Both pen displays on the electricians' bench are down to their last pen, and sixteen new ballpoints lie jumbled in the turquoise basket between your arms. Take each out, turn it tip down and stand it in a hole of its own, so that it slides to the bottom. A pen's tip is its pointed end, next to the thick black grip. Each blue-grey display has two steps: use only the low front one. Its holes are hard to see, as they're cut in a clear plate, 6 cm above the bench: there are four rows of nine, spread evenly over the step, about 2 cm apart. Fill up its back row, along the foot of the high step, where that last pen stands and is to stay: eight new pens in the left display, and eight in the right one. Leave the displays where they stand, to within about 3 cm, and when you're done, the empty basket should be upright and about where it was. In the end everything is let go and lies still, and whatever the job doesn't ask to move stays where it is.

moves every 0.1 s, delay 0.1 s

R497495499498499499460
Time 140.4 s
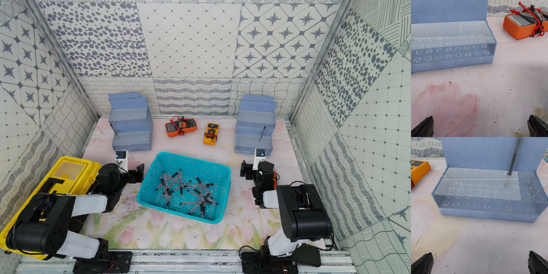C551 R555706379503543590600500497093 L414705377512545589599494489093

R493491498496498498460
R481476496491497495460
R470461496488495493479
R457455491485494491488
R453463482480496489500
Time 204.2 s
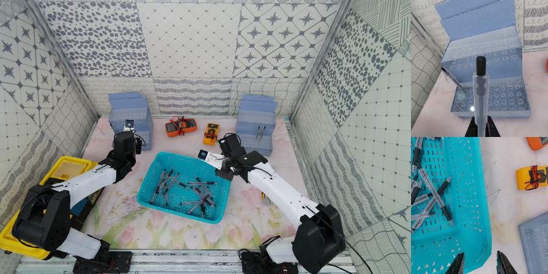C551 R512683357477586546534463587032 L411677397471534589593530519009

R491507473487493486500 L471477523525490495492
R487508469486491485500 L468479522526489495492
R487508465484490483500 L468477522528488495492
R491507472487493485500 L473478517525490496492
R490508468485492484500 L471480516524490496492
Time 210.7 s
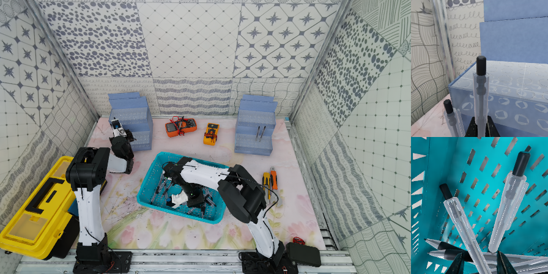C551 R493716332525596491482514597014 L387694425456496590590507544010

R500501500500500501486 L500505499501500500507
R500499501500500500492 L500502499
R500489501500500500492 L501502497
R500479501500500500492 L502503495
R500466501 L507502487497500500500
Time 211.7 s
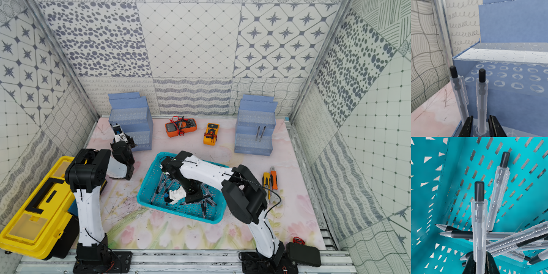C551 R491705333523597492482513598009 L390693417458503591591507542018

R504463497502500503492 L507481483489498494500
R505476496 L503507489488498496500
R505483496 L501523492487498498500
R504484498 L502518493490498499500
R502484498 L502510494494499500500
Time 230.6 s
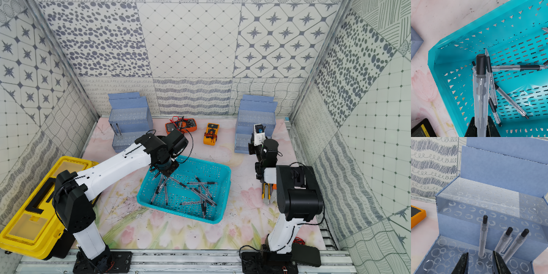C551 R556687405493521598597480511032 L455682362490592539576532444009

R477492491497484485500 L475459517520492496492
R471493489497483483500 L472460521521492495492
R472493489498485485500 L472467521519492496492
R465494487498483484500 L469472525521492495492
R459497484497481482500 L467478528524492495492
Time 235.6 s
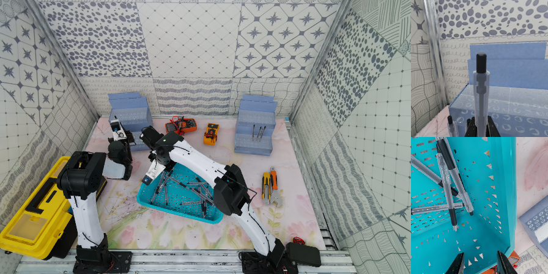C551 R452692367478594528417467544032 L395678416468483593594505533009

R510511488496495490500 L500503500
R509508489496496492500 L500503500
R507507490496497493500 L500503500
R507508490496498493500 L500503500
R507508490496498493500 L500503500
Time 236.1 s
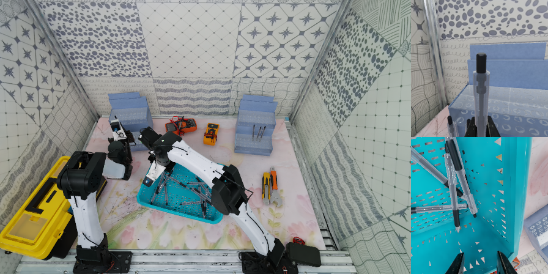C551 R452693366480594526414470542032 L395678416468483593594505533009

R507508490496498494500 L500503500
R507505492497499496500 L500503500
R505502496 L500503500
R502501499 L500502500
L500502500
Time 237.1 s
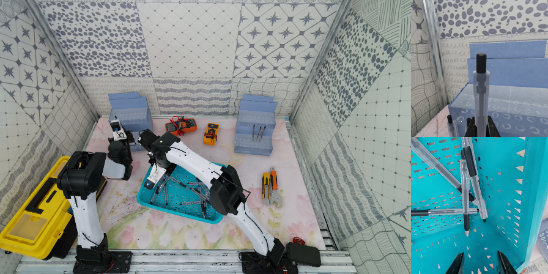C551 R454695364485596523412477542032 L395678416468484593594506533009

hold
hold
hold
R499501499501500501486 L498501504499499499492
R499504498501501500486 L497503509498499498492
R499515496501502501492 L495503517495498497492
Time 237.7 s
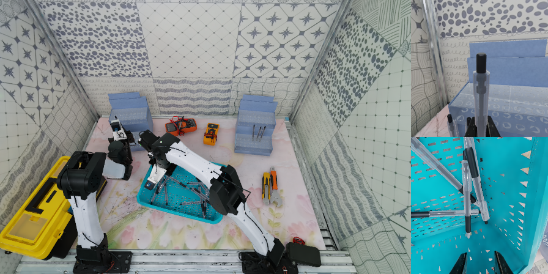C551 R455699363487597521412479542019 L395679416467486593594506534009

R496520497503502503500 L494502524494498496492
R495521497504503503500 L493501523495498496492
R490514502505502506500 L494508519495498496492
R487507506507502508500 L495516516495498496492
R488499507506502508500 L494517511496498496492
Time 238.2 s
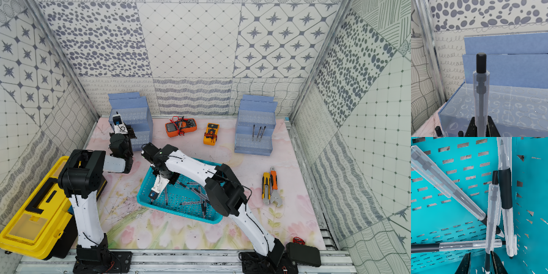C551 R456714360491598519411483543019 L395682424466493594594507534009

R490491507506502507500 L492512507499498497492
R489489507505502506500 L490503503501499497492
R492495505504501505500 L489496503503499497492
R494495504504501504500 L492492503504499497492
R496495502503501503500 L496491503504500498492
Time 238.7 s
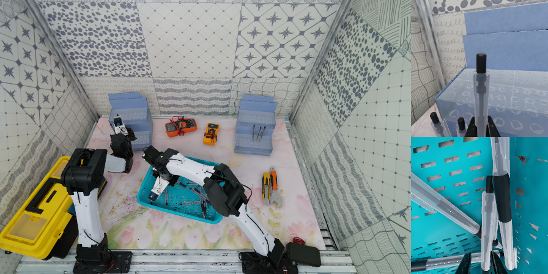C551 R455716361487597522412479543019 L392687424464498593593508536009

R497493502503501503500 L499491503504500498492
R497493502502501502500 L499491503504500498492
R497493502 L499491503504500498492
R497493502 L499492503504500498492
R495499503 L499497503504500498492
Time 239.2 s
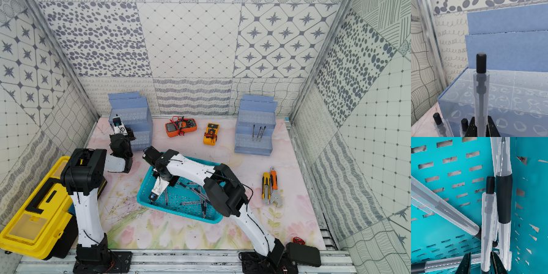C551 R455716361487597522413478543019 L392687425464497593593507536009

R494506503 L500502502503500498492
R494509503 L499511501
R496512502 L500515500
R498513500 L500516500
R500513499 L499516500
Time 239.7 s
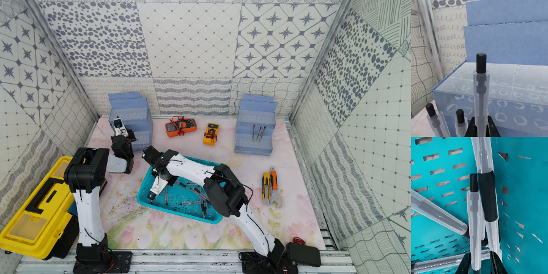C551 R453716362484596525414474543019 L392692425464498593593506536009

R501514498498500498481 L499510500503500500514
R502514498498500498481 L500507500502500500509
R502513497498500498494 L500500500502500500507
R502511497498500498500 L499495500
R502499498 L500494498
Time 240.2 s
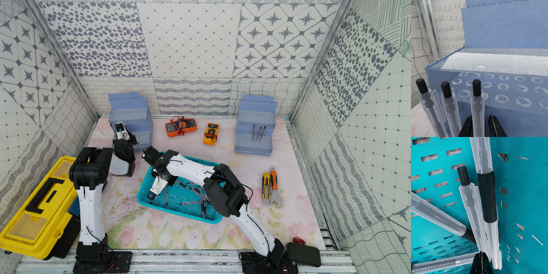C551 R453717362484596525414474543000 L392697425464497593593506536018

R502486498 L502495495
R500470499 L505493487500500500500
R500462500 L507492481499500499500
R501462499 L508490477498500499500
R505462496 L512473475494500496500
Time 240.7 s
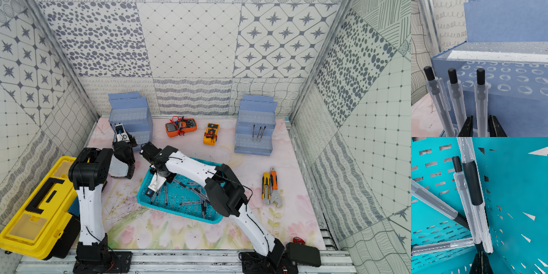C551 R451707364483595526414472543000 L392698421464500593593506536018

R507461494498500496500 L514465472488500494500
R507470494498500496500 L512466477488500494500
R508485493497500496500 L508476483490500495500
R510501492496500494500 L504503488489499497500
R508506494496500495500 L503520491488500499500
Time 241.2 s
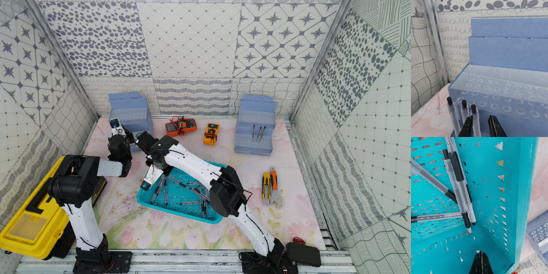C551 R451696363483595526414473543000 L395684415464508593593503536018

R505503497498500497500 L503516492492500499500
R503500498 L503507493496500500500
R502499499 L503502494
R502498499 L503501494
L503499495
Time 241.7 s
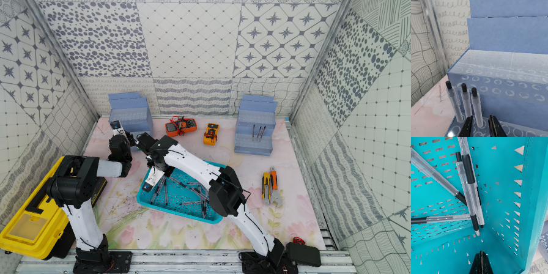C551 R452696362485596524413476543000 L395689414464514592593505535018

L502495497
L500492499
L499494500
L499498500
hold
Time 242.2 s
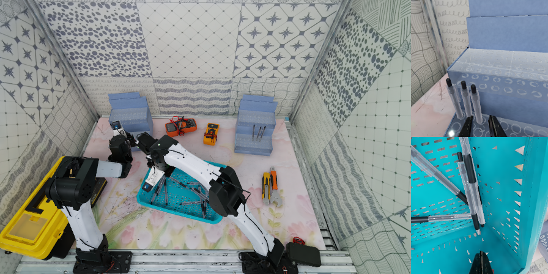C551 R453696362485596524413476544000 L396688413464514592593505535018

hold
R501501500499503500533
R502501500499506500533
R508500499498514501522
R514500499497520501500
R523500497496525501500
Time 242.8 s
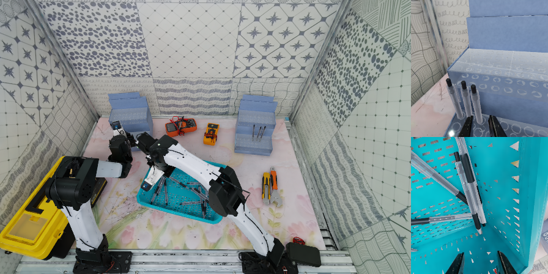C551 R453697362487596524418476552032 L396688413464514592593505535018

R531496496495527501500
R537489495496528502500
R540479499498530504500
R543476501499531505500
R542479500499530505500
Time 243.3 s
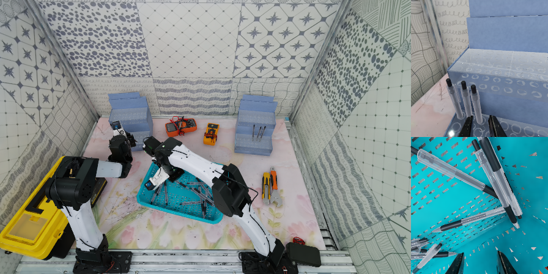C551 R466700359498598519439484578032 L396688413464514592593505535018

R542483498499530505500
R540486498499529505500
R527486500500521505500
R523486501500520505500
R521487500500519504500
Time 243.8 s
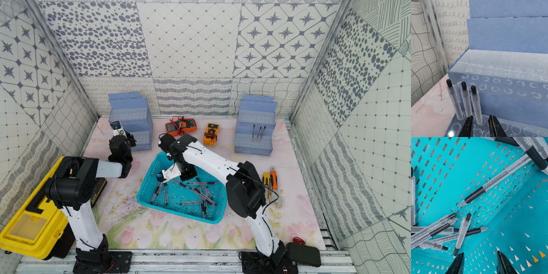C551 R480698358502599516466486593032 L396688413464514592593505535018

R524489497500518503500
R518488497500513503500
R517487497500513503500
R515488497500513503500
R516489496499513503500
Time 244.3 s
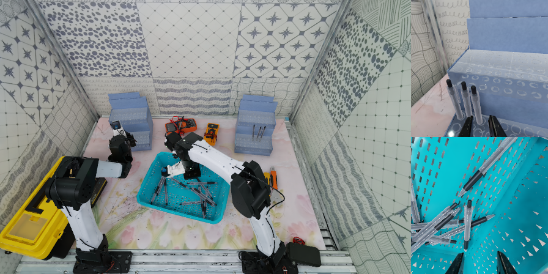C551 R486697358504599514483487598032 L396688413464514592593505535018

R517489495499513503500
R514489495499511503500
R514489494498513503500
R513489494498516503500
R512490494498514503500
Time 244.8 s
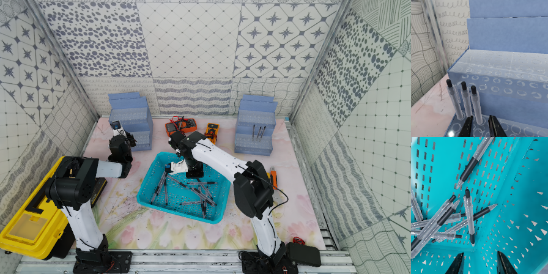C551 R490697358506599512498488599032 L396688413464514592593505535018

R510489495498510503500
R507489495499507503500
R505489495499504503500
R504489495500503503500
R504489496500502503500
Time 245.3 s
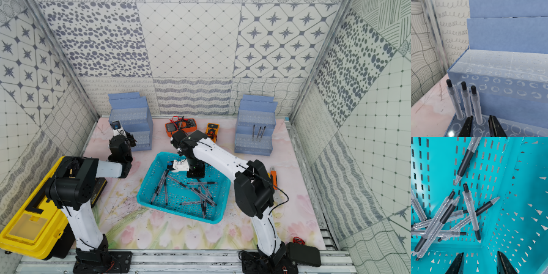C551 R491697357507599510507490599032 L396688413464514592593505535018

R504490497500501503500
R503494498
R502500498
R500503498
R500503499
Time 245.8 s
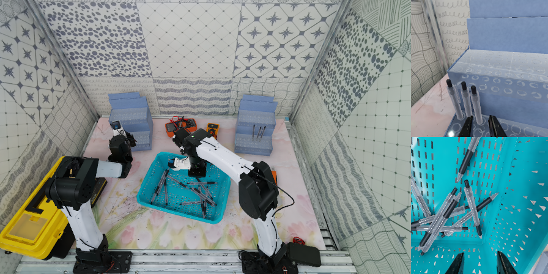C551 R492694356504599510508490599032 L396688413464514592593505535018

hold
hold
R499504501501497501485
R499506502501495503485
R498519503502491507492
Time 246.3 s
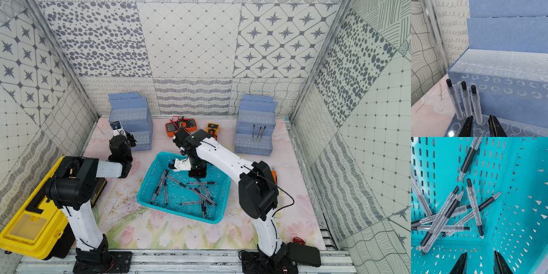C551 R493696355505600508507491599018 L396688413464514592593505535018

R495529507504487510500
R493531510505487512500
R487530514506488511500
R484528515507490511500
R485522514506493509500
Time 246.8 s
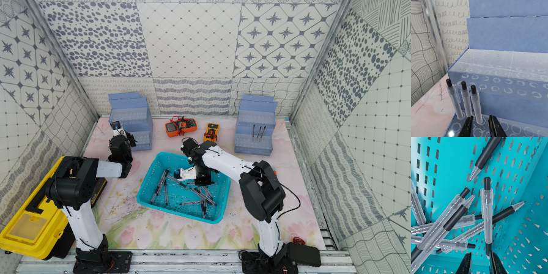C551 R495710354497600508496492600018 L396688413464514592593505535018

R488519512505495507500
R489510512505497506500
R491508510504498504500
R493505508502499503500
R495503506
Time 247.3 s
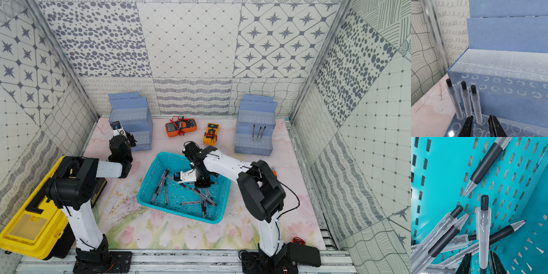C551 R493714356492599511493488599018 L396688413464514592593505535018

R496504505
R496504505
R497510505
R498516504
R499517503
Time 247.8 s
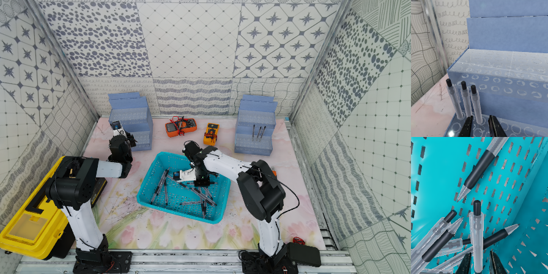C551 R492715357490599512493487599018 L396688413464514592593505535018

R500516501
R500511500
R500508500
R501507499499500499482
R501506499499500499482
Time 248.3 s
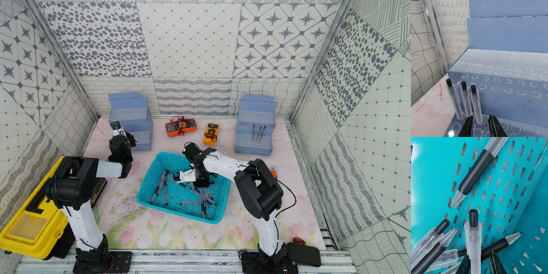C551 R491717358489599513493486599009 L396688413464514592593505535018

R502506499499500499492
R502507498499500498492
R502506498499500498492
R502505498
R502503498
R502492498
R502482499
R502464499
R500449500
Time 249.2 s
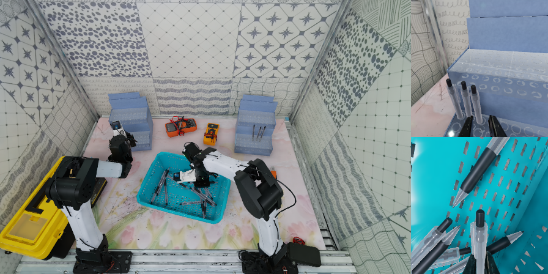C551 R492716357491599511493488599009 L396688413464514592593505535018

R500440500
R503439497
R505450495
R506461494
R506473493
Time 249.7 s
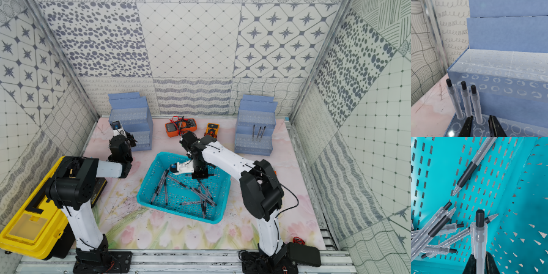C551 R491702359491599511493489599009 L396688413464514592593505535018

R504478495
R502478498503500502492
R500478500503500502492
R500478500504500502492
R500478500504500503492
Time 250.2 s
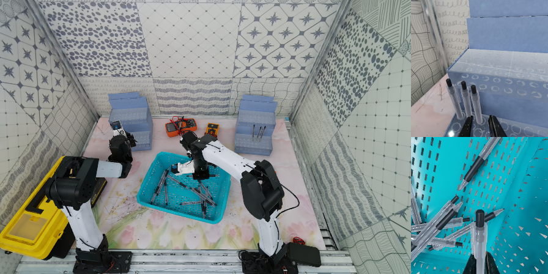C551 R492701357493599508493491599009 L396688413464514592593505535018

R499480501504500503492
R499486501503500502492
R499494501
hold
R501503500
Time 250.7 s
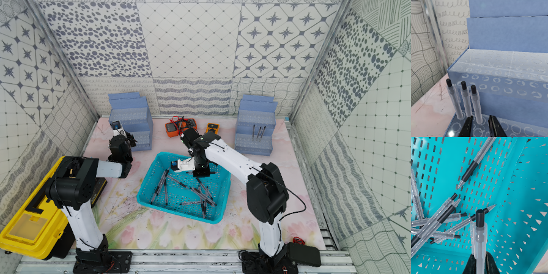C551 R492695358490599512493487599009 L396688413464514592593505535018

R500503500
R500503500
R500503501
R500503501
R500503500
R500503500
R500503500
R500503500
R500502500
R500502500
R500502500
R500502500
R500502500
R500502500
R501498500501502501492
R502494501502504503492 L501499500
R505480504506509508492 L503499498497499497500
R507464508511513512492 L504498497495498495500
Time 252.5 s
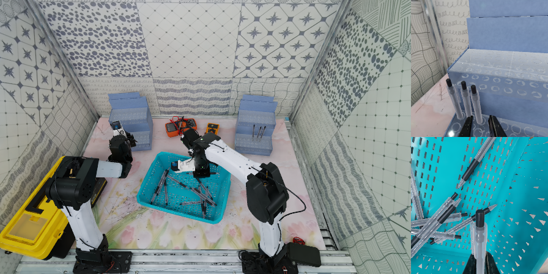C551 R492697357490599512495487599009 L396688413464515592593505535018

R512450514515516517492 L510495493491496492515
R514444520516518519492 L515486490490494490515
R510458517512514515492 L512478493495495492508
R512467519511514515492 L515479489493493491500
R515472520512515515492 L517487483490492489500
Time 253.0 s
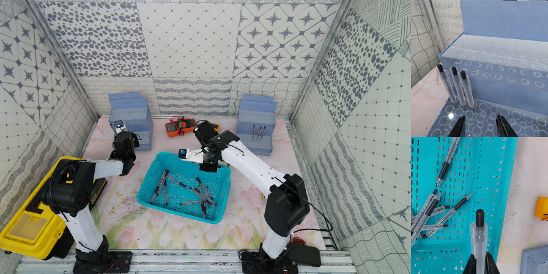C551 R498682362479593530515472595009 L401689410463528588592502538032

R523474524514517518492 L526489477487491488500
R524472529517518520492 L531485472486491487500
R523475532518517522492 L530486468486489487500
R520478534519517522492 L528490465484488487500
R519479535520516523492 L527495462483488488500
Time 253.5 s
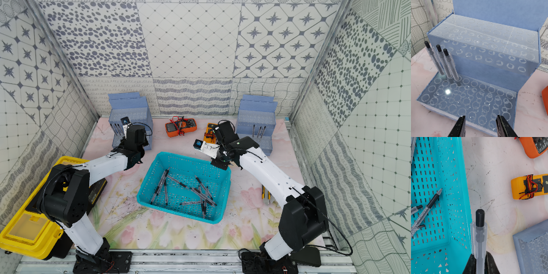C551 R511681370474584548541465584009 L416686403464548580590494544032

R519477536521516523492 L527497460483488489500
R519473538522516523492 L526498459483488489500
R519470539523517523492 L526499459482488490500
R520469538524517523492 L526502459481488490500
R522469537524517523492 L527507458480488490500
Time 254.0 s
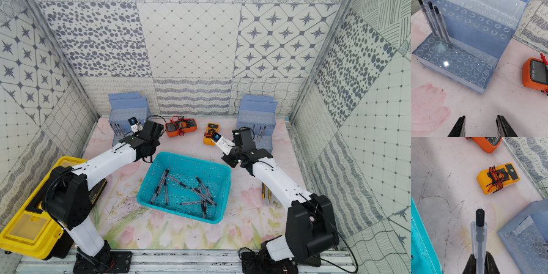C551 R523683380473569567566462565009 L431683393467567567584488553032

R523467537525517522492 L528510456479489490500
R524465538526516522492 L529508456479489490500
R524464538526516522492 L529506456479490490500
R526466538525517522492 L529504456480490490500
R526470537524517521492 L529504455479490490500
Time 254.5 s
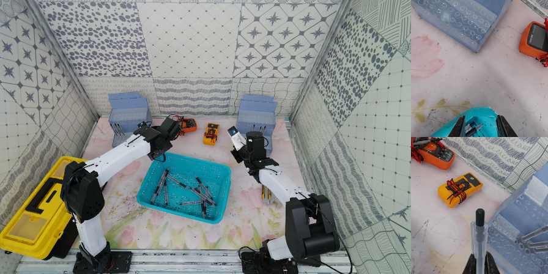C551 R534681390479548585586467540009 L446685381473583549577488563032

R527473535524517521492 L529503456479490490500
R528472533524518520492 L529505456479490490500
R530470531525519520492 L529507455479491491500
R528469527525519520492 L527512457479491491500
R525469523524518519492 L524513460480492492500
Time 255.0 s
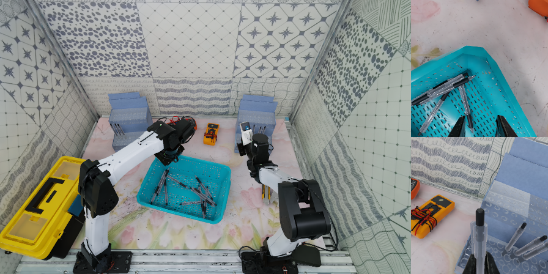C551 R544682401491529595597480515009 L461687370484594529569489572032

R519470517520514515492 L515511468484493494500
R516472514517511511492 L511509473486493495500
R514475512515509509492 L509508477487494495500
R512480511512507507492 L509508479488495495500
R511482510511506506492 L507507481489496497500
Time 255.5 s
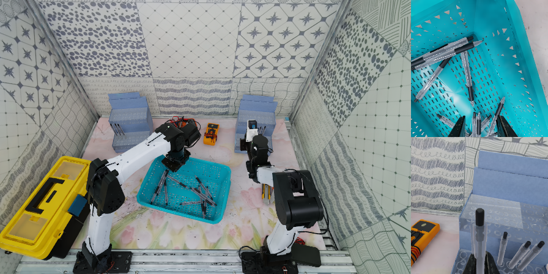C551 R548681406500518598600490501009 L468693363492599514563494578032

R509481510510504504492 L505506483490497497500
R508481511510503503492 L503506484490497498500
R507482511509503503492 L502505485491497498500
R506481512509502503492 L502506486491497498500
R505480511509502503492 L500506488491497498500
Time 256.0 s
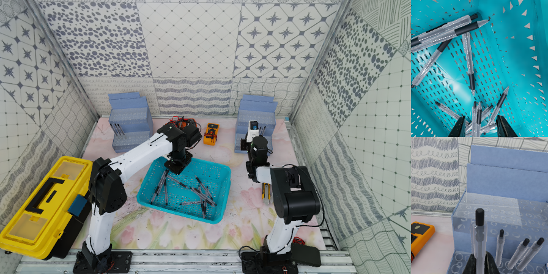C551 R550683407502517599600492499009 L471695360498600507560495580032

R505479511509502502492 L498506488492497499500
R505480510509502502492 L497507488492497500500
R504480509509502502492 L495506489493498501500
R504479507508502502492 L494504491494498502500
R504478507508502502492 L492503492495498503500
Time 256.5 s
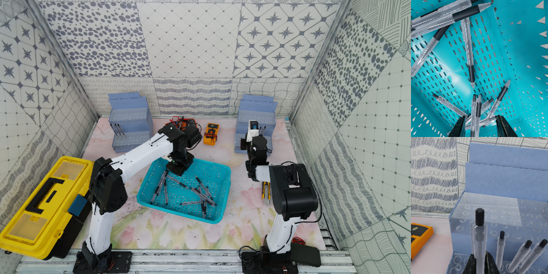C551 R550684409503516599600492499009 L473696358503600503559496580032

R504477506508502502492 L492503492495498503500
R504477506508501502492 L492503492495498503500
R504478506508501502492 L491503492495498503500
R504480505508501502492 L491502493495499504500
R502485503506501501492 L493502493496499503500
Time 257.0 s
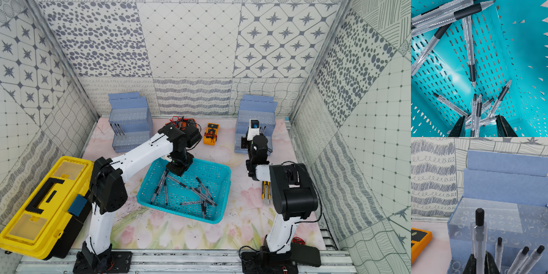C551 R551680410503511599600493497009 L472697358502600501558498581032

R501493501503500501492 L495501495497500502500
R500498501 L498498498
L499498499
L500498500
L501498501
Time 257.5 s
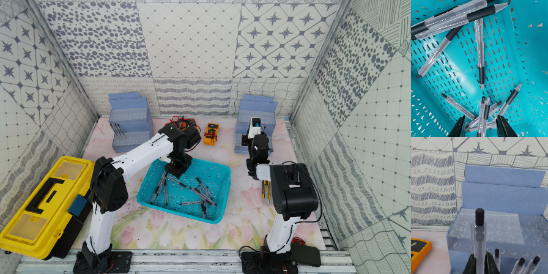C551 R551678410504508600600494497009 L471697356499600498558502581032

R500502500 L501498501
R500502500 L501498501
R500502500 L501498501
R499502500 L501498501
R499502500 L501498501
R499502500 L501498501
L501498501
L501498501
L501498501
L501498501
L501498501
L501498501
L501498501
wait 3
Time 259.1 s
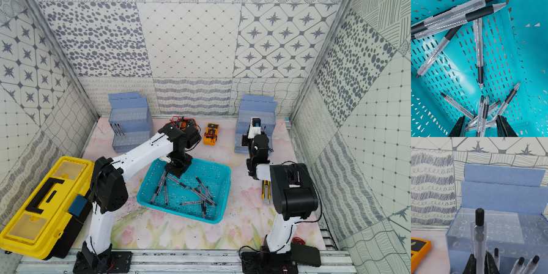C551 R551678410504509600600494497009 L471697356500600498558502581032

hold
R501500505 L499504500501499500489
R502499510 L499508500501498500489
R503499516499501500492 L498523500501497500494
R504500520 L497535500501496500500
R505500519 L498538501501495499500
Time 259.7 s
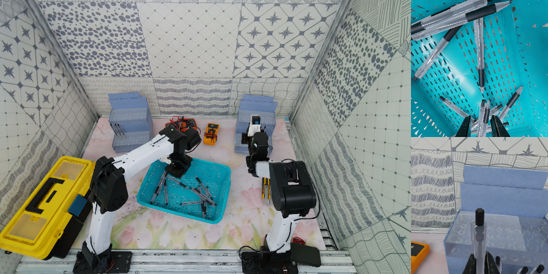C551 R551678415504508600600494496009 L470703355498600496557504582022

R505507516498501500492 L501534505503496498500
R505513513 L503531507504497497500
R505515507 L503523506503497498500
R507515503 L502516504502498499500
R508507499 L502516504
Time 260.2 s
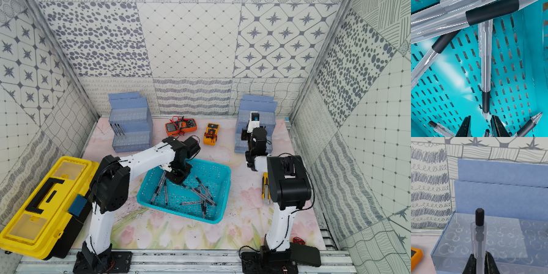C551 R553682420505512599600494496009 L470713356500600498556501583022

R509501498 L499521501
R505497498 L497521499
R503498498 L497519499
R501498498 L497515499
R501498498 L496515498
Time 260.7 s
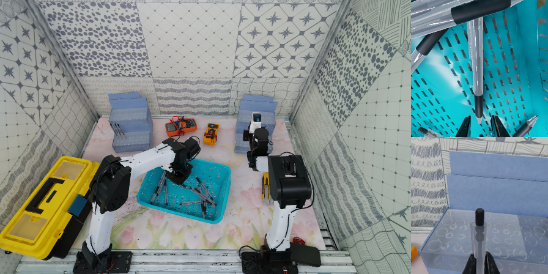C551 R555683420505512599600494495009 L471715357502600500556499583022

R501499498 L495515497498498502500
R501499498 L495514497498498502500
R501506498 L496518497498498502500
R501513498 L498520499
R501523498 L500517500
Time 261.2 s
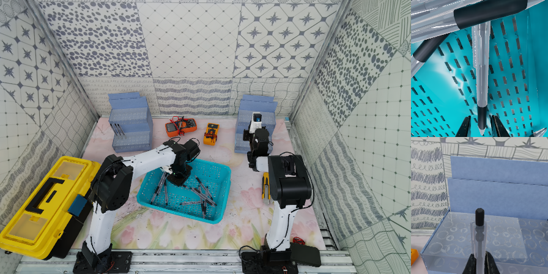C551 R555683420505510599600494496009 L470719356500600498554501584022

R500528499 L501513501
R500536498 L501506502
R500541498496500499492 L500503501
R500535497495500499514 L500503501501500500478
R500537497492500499509 L500503501501500500478
